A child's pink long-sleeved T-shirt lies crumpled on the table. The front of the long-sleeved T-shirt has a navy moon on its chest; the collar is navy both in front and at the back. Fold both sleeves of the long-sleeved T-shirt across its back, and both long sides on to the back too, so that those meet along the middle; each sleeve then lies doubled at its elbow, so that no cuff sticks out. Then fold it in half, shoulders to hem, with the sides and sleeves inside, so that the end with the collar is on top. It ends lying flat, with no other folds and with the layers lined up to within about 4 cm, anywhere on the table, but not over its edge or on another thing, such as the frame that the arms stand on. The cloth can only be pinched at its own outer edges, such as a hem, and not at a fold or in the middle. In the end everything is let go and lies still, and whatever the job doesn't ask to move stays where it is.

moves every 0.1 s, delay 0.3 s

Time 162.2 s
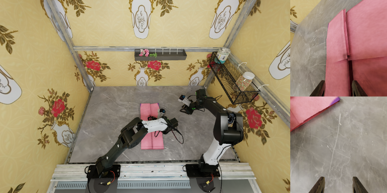C550 R567700381449580532554501584040 L505709365453551572577564504039

R485499505500497500500 L503481500498500480500
R471498510500495501500 L488472500498500481500
R462497515500493501500 L479469500498501484500
R455499518500492502500 L470480504498501486500
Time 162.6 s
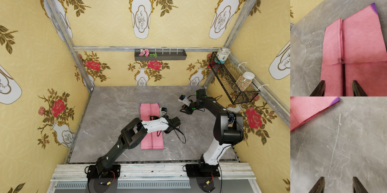C550 R567700381449580532554501584040 L510706365459554574583555506039

R457504518499493502500 L465493505498502487500
R459507517498494502500 L463502504497503488500
R470506514498496502500 L478503505498504489500
R469504515499496502500 L482499507499504487500
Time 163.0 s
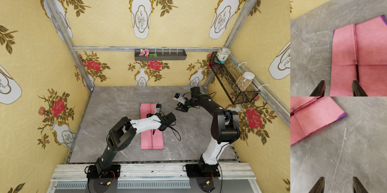C550 R554697384445578529546500589040 L499697364465558573590544508039

R466505516499495502500 L480498507499505486500
R458505518499494503500 L469500505498504486500
R465507513498495502500 L479497506499504488500
R466509511498495503500 L482497507500505488500
